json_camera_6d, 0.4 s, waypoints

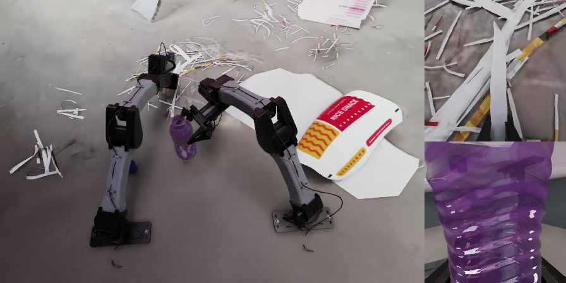R -97 -26 857, -76 64 -10, 61 64 -47, 80. L -181 -284 1154, 19 -27 94, 96 24 -13, 13. Camera 898, -2 -49 -87
{"right": {"position": [-0.097, -0.026, 0.857], "rotation": [0.234, 0.415, 0.879, 0.607, 0.645, -0.465], "gripper": 0.080}, "left": {"position": [-0.181, -0.284, 1.154], "rotation": [0.192, -0.931, -0.309, 0.962, 0.241, -0.128], "gripper": 0.013}}

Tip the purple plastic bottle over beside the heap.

{"right": {"position": [-0.102, -0.043, 0.844], "rotation": [0.170, 0.337, 0.926, 0.604, 0.706, -0.368], "gripper": 0.073}, "left": {"position": [-0.181, -0.284, 1.154], "rotation": [0.193, -0.932, -0.308, 0.962, 0.241, -0.127], "gripper": 0.039}}
